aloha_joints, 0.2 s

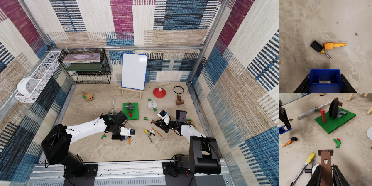R joints -5 77 29 -9 -56 -42, 268 -192 81, 36 80 -48, 85 -50 -19, 18. L joints -47 94 59 -44 9 48, 193 57 49, -1 -24 -97, -99 11 -2, 46. Camera -107 -65 902, 62 -1 -78, -2 -100 -1
[-0.826, 1.633, 1.024, -0.775, 0.155, 0.842, 0.49, -0.088, 1.350, 0.502, -0.163, -0.975, -0.726, 0.19]

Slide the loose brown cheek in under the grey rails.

[-0.858, 1.609, 1.002, -0.906, -0.003, 1.019, 0.00, -0.067, 1.326, 0.662, -0.604, -0.737, -0.767, 0.00]
